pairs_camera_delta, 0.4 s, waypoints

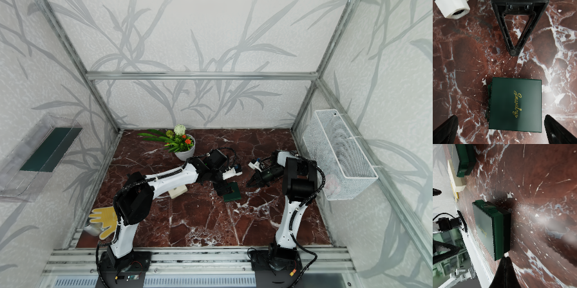R 160 207 937, -78 50 36, 59 43 68, 0. L 53 183 898, 53 40 74, 24 77 -59, 95. Camera 905, 0 -63 -77

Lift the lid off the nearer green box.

R: position x=+0 y=+1 z=+1 rotation rx=+0.2 ry=+0.0 rz=+0.1 | L: position x=+8 y=+7 z=-2 rotation rx=-2.0 ry=+1.9 rz=+3.4
